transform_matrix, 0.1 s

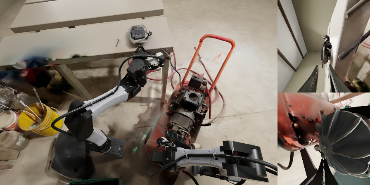R 81 -110 499, 56 -20 -80, 78 -21 59, 0. L 446 154 824, 98 17 7, 7 -2 -100, 24. Camera -86 8 1343, 47 18 -87, 20 -98 -9
right matrix: 0.289 0.777 0.559 0.081 0.956 -0.209 -0.204 -0.110 -0.042 0.594 -0.804 0.499; gripper: 0.000
left matrix: 0.163 0.071 0.984 0.446 -0.986 -0.021 0.165 0.154 0.032 -0.997 0.067 0.824; gripper: 0.024

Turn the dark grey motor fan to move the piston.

right matrix: 0.293 0.717 0.633 0.096 0.956 -0.194 -0.222 -0.116 -0.036 0.670 -0.742 0.478
